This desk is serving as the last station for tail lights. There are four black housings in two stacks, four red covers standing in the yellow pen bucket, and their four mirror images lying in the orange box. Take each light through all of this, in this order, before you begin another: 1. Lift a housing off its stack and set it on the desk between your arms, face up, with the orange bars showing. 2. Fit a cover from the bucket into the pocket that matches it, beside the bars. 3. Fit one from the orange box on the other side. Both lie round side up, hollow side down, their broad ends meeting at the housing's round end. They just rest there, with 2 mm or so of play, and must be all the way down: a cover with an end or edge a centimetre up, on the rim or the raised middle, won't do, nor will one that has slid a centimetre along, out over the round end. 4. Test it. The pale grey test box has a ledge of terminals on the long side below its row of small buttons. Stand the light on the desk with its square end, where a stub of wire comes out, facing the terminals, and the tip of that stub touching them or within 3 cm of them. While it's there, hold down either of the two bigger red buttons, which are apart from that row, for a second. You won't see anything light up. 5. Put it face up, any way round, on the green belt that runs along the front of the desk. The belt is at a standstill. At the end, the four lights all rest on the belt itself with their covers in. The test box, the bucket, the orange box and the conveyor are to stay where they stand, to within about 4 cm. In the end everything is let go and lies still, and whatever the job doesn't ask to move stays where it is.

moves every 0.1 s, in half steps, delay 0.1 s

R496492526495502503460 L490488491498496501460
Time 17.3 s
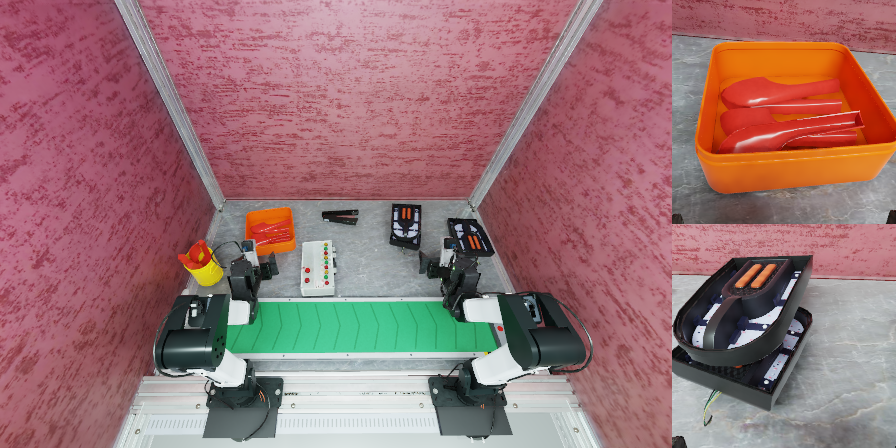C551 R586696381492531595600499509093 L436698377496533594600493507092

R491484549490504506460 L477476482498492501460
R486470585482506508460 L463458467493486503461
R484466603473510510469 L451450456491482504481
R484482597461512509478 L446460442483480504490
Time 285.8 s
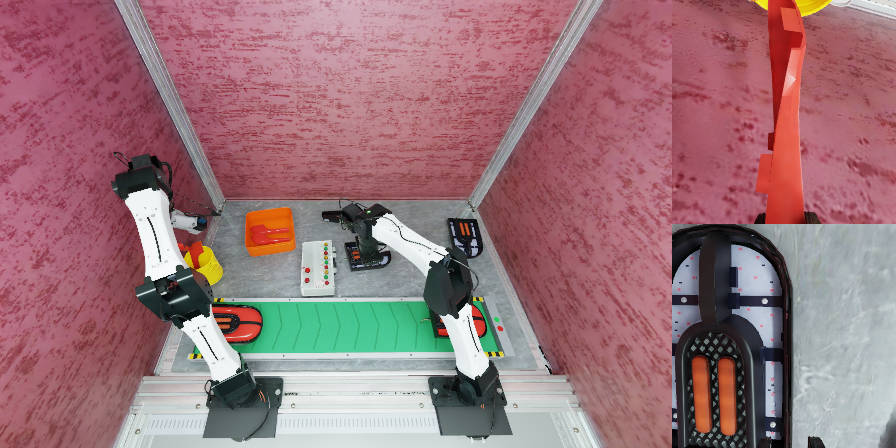C551 R531700373515598515522511403016 L378652363452587508517518403016

L507474489
L504474491505500503490
L504474491505500503490
L504474493505500503490
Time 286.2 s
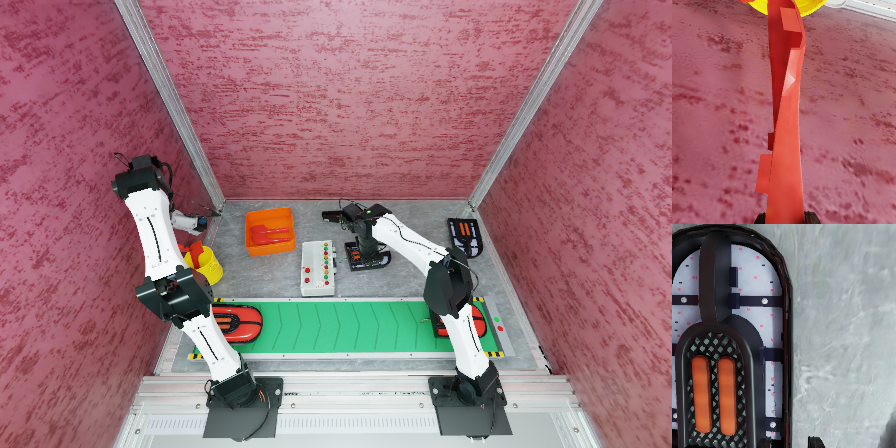C551 R531700373515598515522511403016 L378652362452587507517517403016

L503476495505500503490
L500486498
hold
L500504502
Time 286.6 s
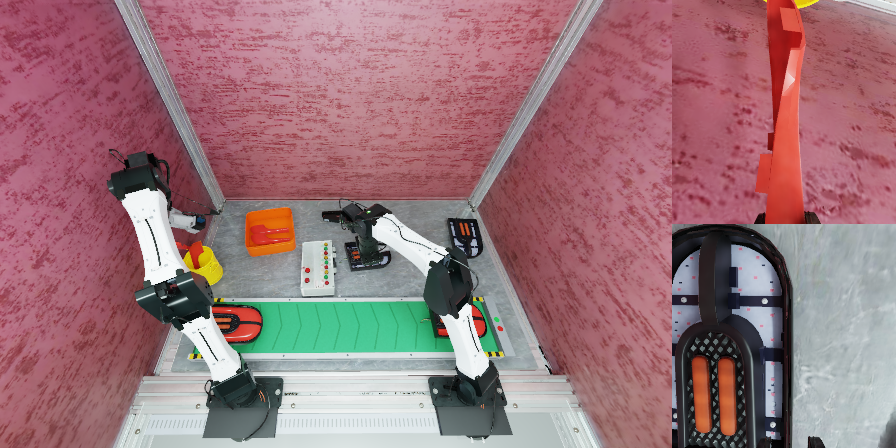C551 R531700373515598515522511403016 L379648361450586510517521404016

L499506504
L499506504
L499506504
L499506504
L499506504
L499506504
L499504504
L499504504
L500504502
L500506502
L500506502
L500506502
L500506502
R482488506503496513516 L526508504511496490490
R464476514506490526516 L554508504521492482490
R435450522512478546509 L596510504535482465490
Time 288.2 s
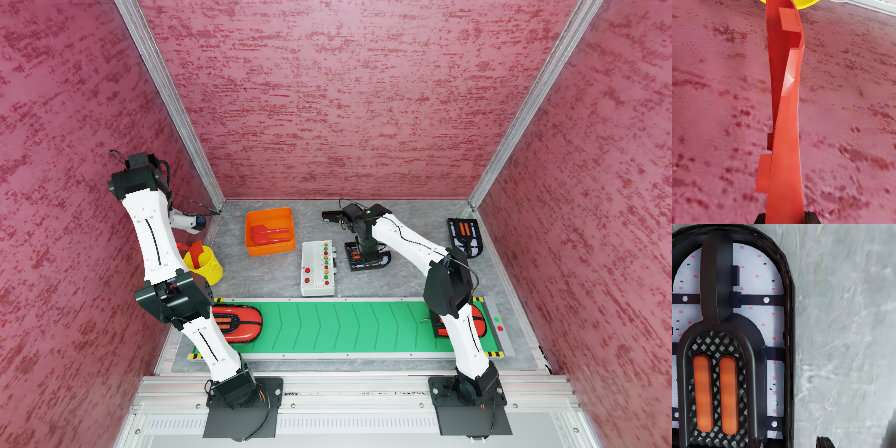C551 R530700374512598516522513403031 L380652361453588507519519404016

R413424523516468561500 L630492508553474457490
R404392525522460571500 L652490511560466444490
R400368524530456575500 L656498516560460436490
R412372516530458566500 L656510526554456428490
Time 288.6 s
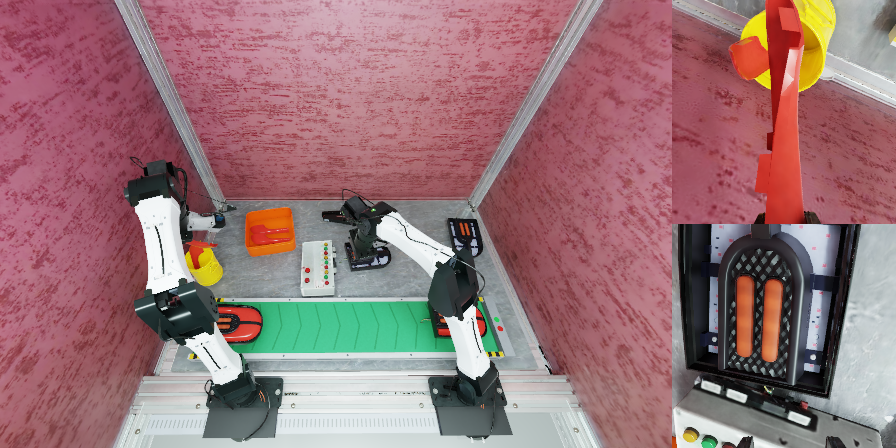C551 R518692378483596522530526408032 L400654360471593521536531412016

R426386509526462555500 L656522534547456421490
R450420503518472537500 L657522541538456416490
R469446501513482524500 L657520541533456413490
R484458498510488517500 L658512543524456413490
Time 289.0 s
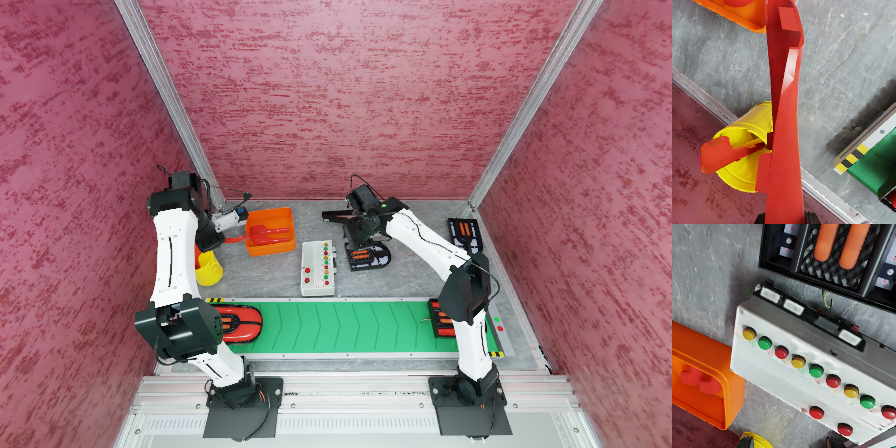C551 R510683379463589526535539415032 L419661363495595531559528424016

R490460500509492512500 L660512544519458410490
R492462498509492512500 L660506546509460410490
R494462499508494510500 L658506543503462408490
R496464499508496510500 L658504543492464410490
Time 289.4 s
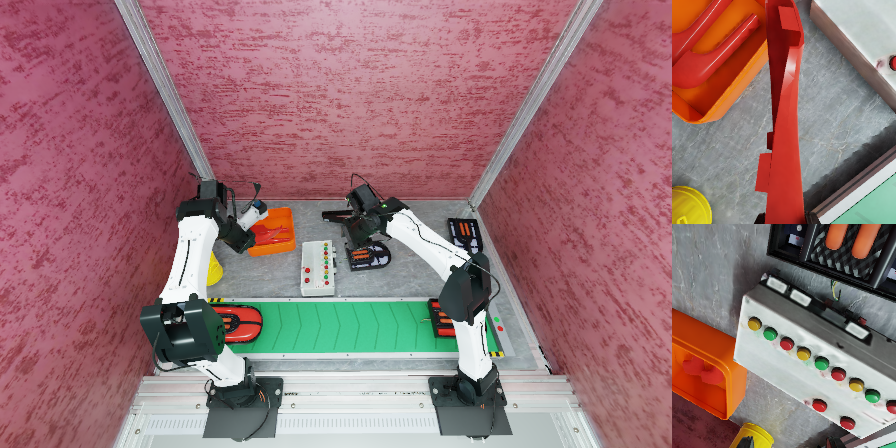C551 R509682379460588526536541416032 L441668369524590535579503439016

R498474500507498506500 L659508541484468410490
R498488500 L657510541475472412490
L655520538467476414490
R500508500 L655526532457482418490
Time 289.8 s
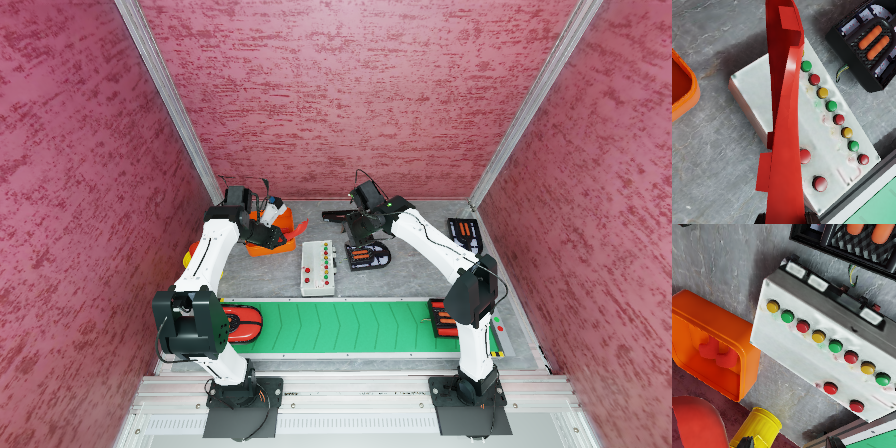C551 R508677379456585529536546419032 L466674374555577532580461455016

R500508500 L654524528453486421490
R500508500 L649524520449490429490
R500508500 L643524513448494434490
R500508500 L620518505454496444490
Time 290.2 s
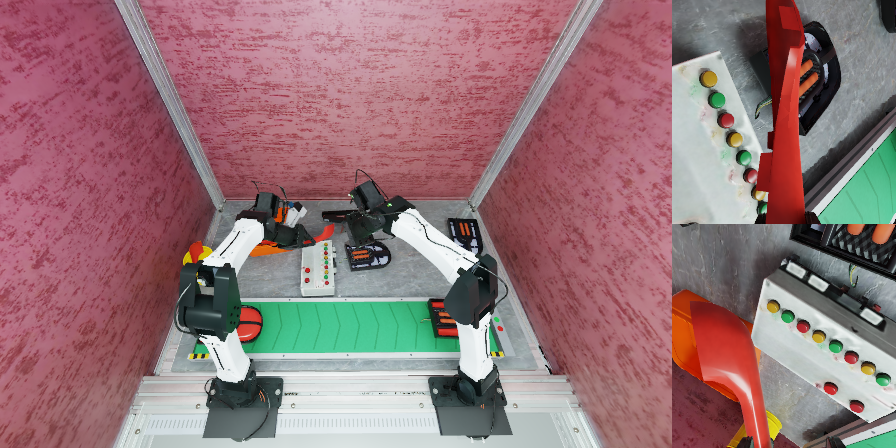C551 R509677379457585529536546419032 L488684378575564517566429475016

R500508500 L598510500459498454490
R500508500 L560494500473500465490
R498508500 L535482500487500474490
R498508500 L518476500496500483490
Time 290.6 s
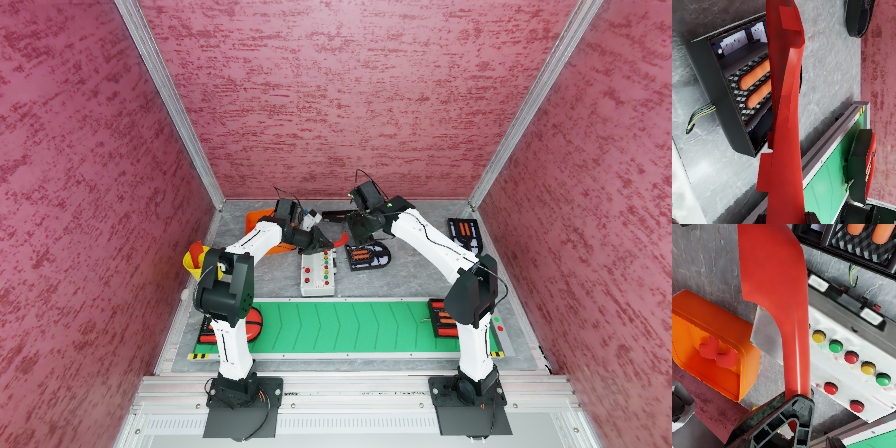C551 R509677379457585529536546419032 L498688379583555509556418489016

R500506500 L513476497499502485490
R500506500 L510480494498504489490
R500506500 L510482492498504489490
R498506500 L508486494500504492490
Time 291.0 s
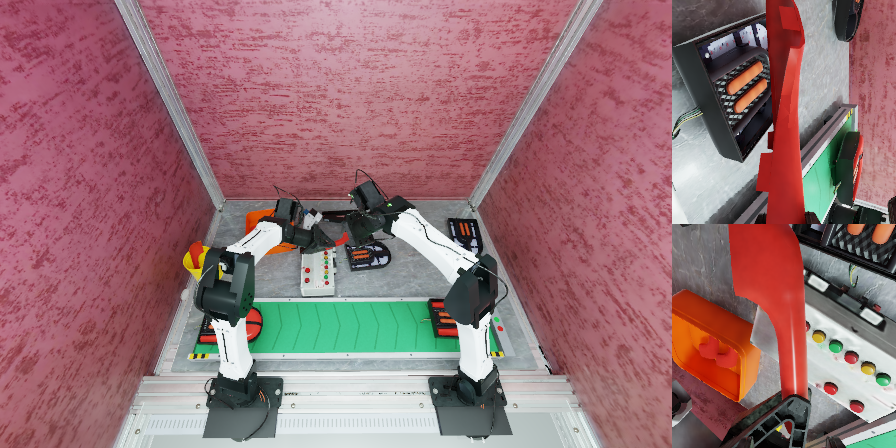C551 R509677379457585529536546419032 L499687379585552509552415490016

R500506500 L505488497
R500506500 L503492497
R500506500 L500496498
hold
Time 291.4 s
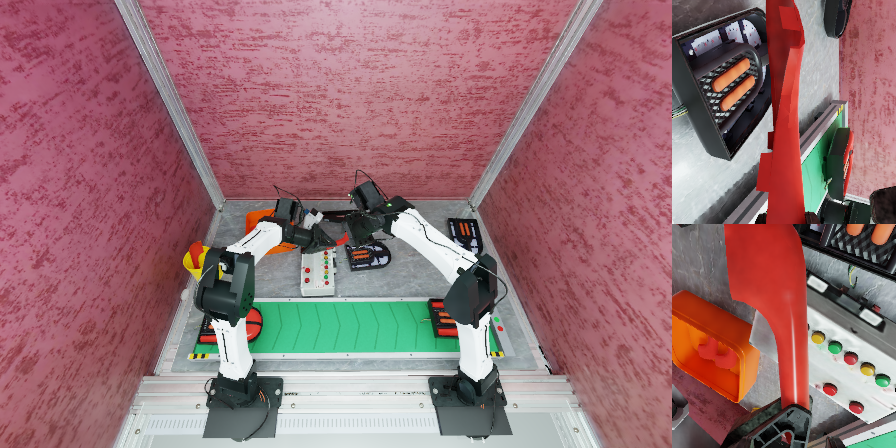C551 R508677379457586529536545418032 L500686379587549508549414490016

hold
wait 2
R500520510501498502500
R498538518503496503500
R496540518504496501500
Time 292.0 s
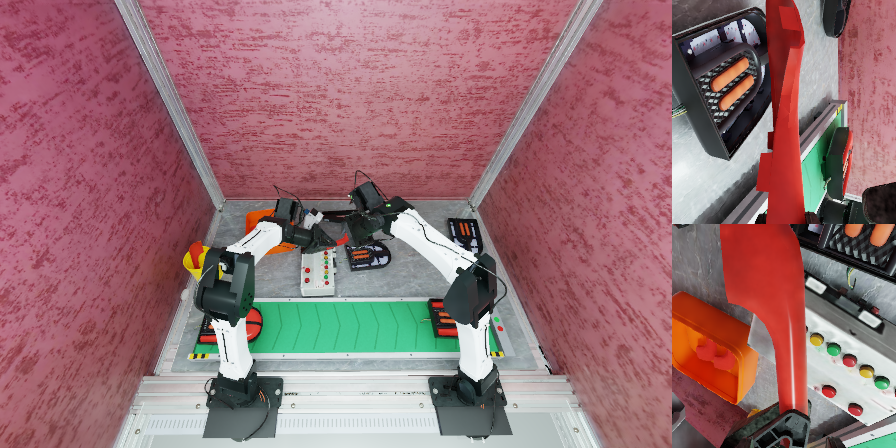C551 R509679379457586528536545418032 L500686379587549508549414490016

R490532524507496504500
R486520525509496504500
R486518523509496504500
R487516522507496504500
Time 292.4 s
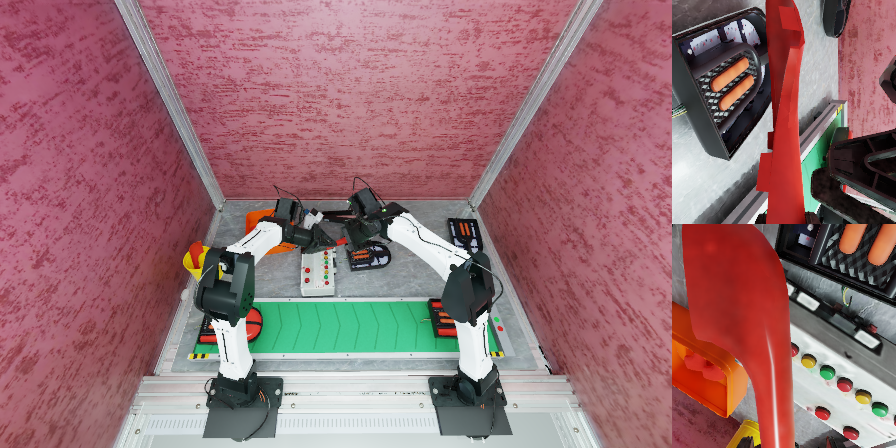C551 R508686382457586528537545419032 L500686379587549508549414490016

R490512516505496503500
R489510514505498503500
R489510512505498503500
R489512512
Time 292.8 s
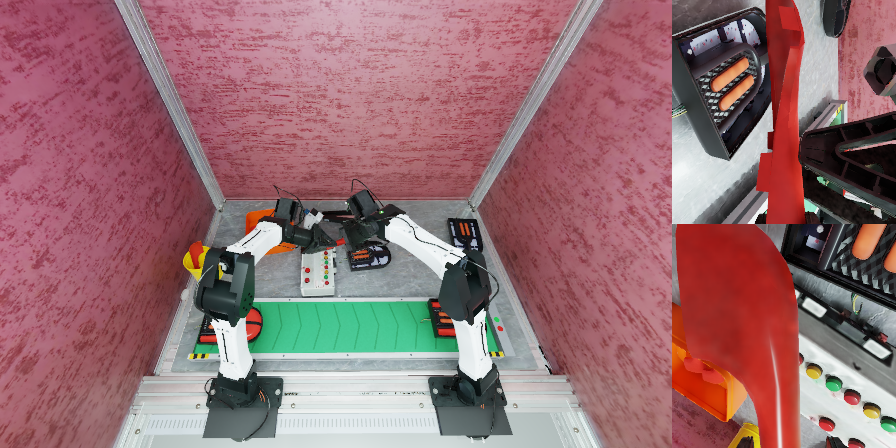C551 R507688383456585528538546420032 L500686379587549508549414490016

R487514511
R489510510
R492504508504498501495
R494498507504500501495
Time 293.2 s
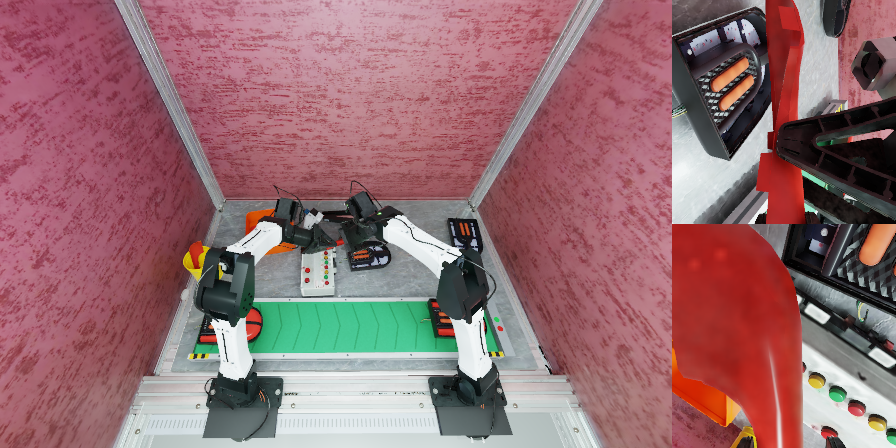C551 R506691384456585528538546420031 L500686379587549508549414490016

R494496507
R497496505
R496496507
R497496505
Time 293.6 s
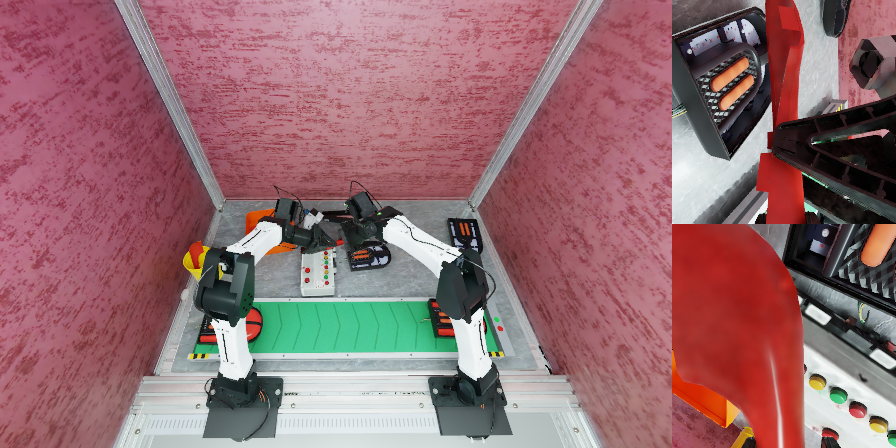C551 R506691384456585528538546420028 L500686379587549508549414489016

R497496505
R497496503
R500498502502498500481
R500498502502498500481
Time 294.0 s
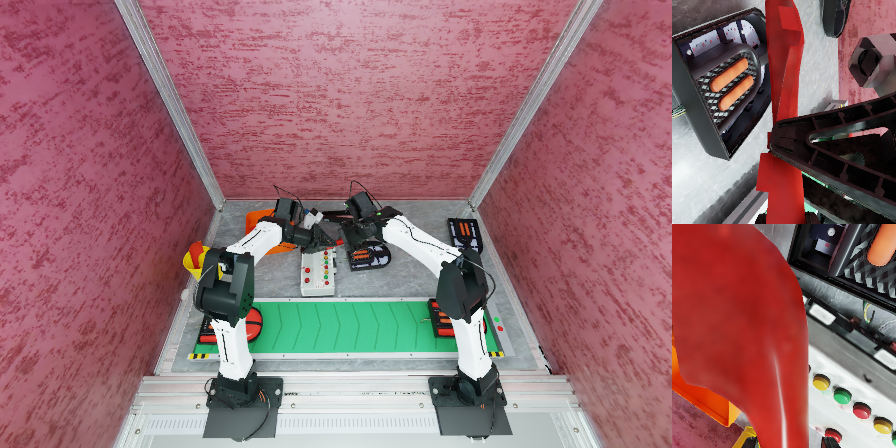C551 R505690385455585529537547420024 L500686379587549508549414489016

R500498500500500500489
R500498498500498500490
R500500498500500500490
R500500500
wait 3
L500500500500498500516
L500500500500498500516
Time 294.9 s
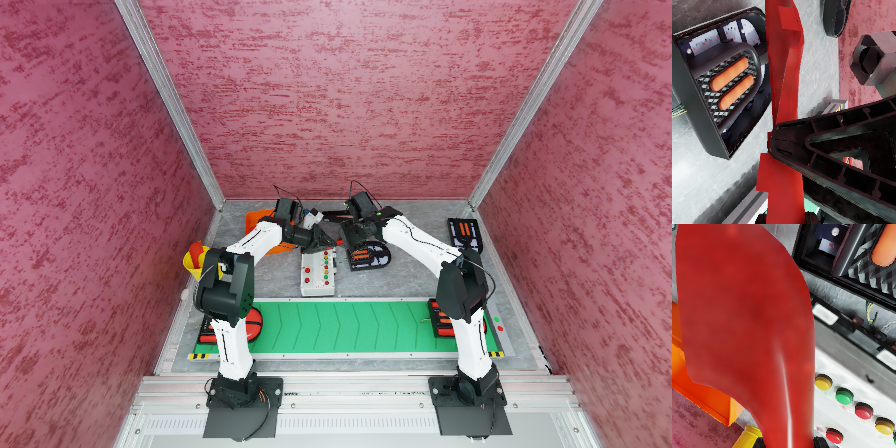C551 R505690385455584529538548421019 L500686379587549508549414489016

L500500500500498500514
hold
hold
hold
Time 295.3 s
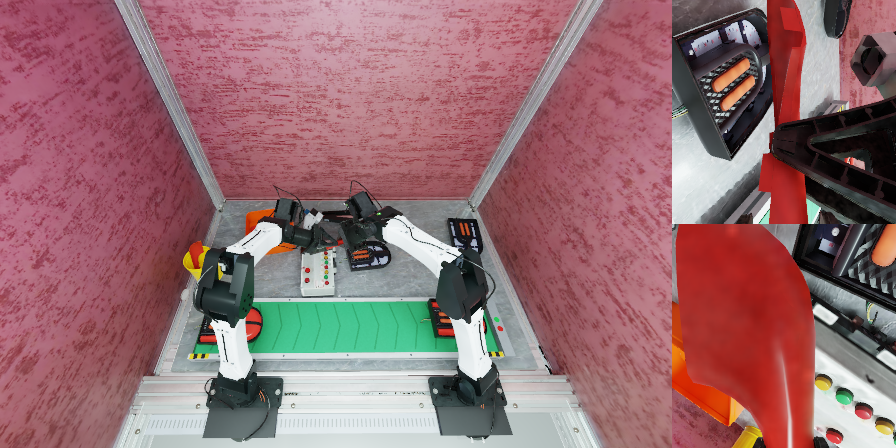C551 R505690385455584529538548421019 L500686379587549508550414489030

L480488499
L457478498
L444468493
L435458495
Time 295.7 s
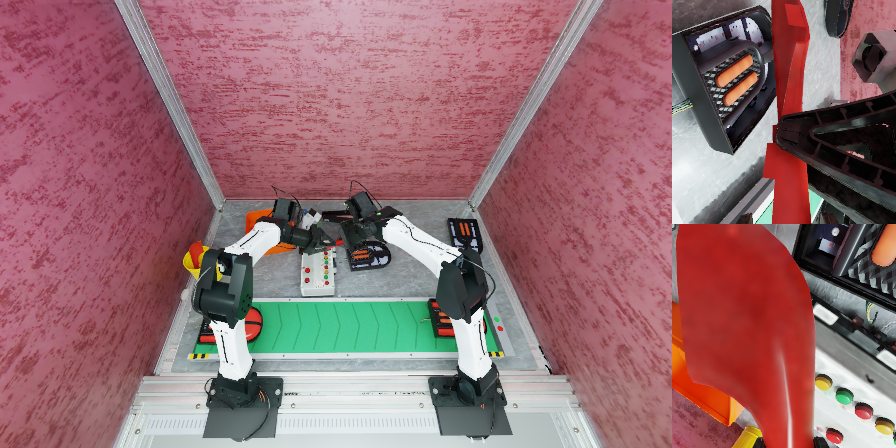C551 R505690385455584529538548421019 L497685378586550509550414491030

R517508496489506493490 L455464471510504509500
R535518492481512485490 L472478442518506519500
R560532479466522471490 L481498407531508536500
R585544471454530460490 L479516388540506550500
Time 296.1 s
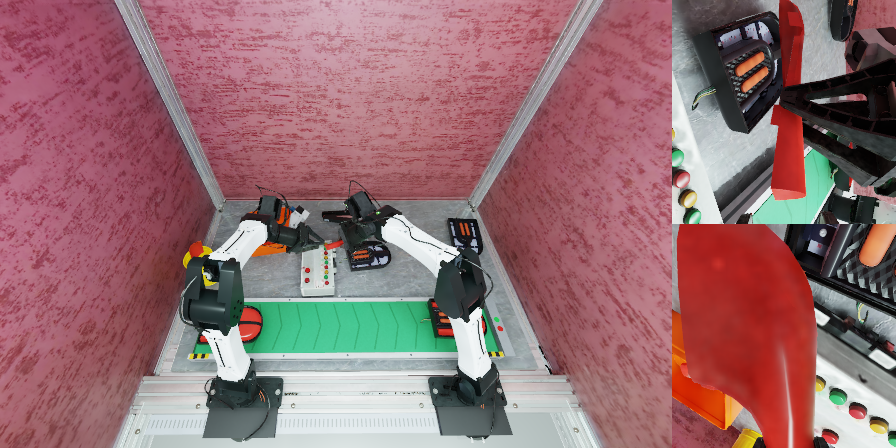C551 R506692384458587526537543418019 L489680374583554513555418487030

R608554460445534452490 L481528397552504559500
R625562449439538445490 L480532417561502564500
R615564447446530450490 L494524454570498561500
R600562449456524459490 L505518481573494558500
